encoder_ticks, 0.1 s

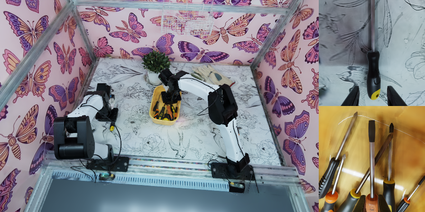R joints 42 130 108 -58 -2 26, 356 20 42, 10 14 -98, 28 -95 -11, 14. L joints 6 75 44 -52 1 6, 217 327 53, 10 0 -99, -1 -100 0, 34. Camera -198 48 854, 55 2 -84, 6 -100 1
2524,3522,3280,1383,2028,2345,14,2121,2902,2546,1456,2058,2117,34

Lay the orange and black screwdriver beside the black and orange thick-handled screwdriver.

2523,3531,3278,1398,2027,2344,15,2121,2902,2546,1456,2058,2117,34
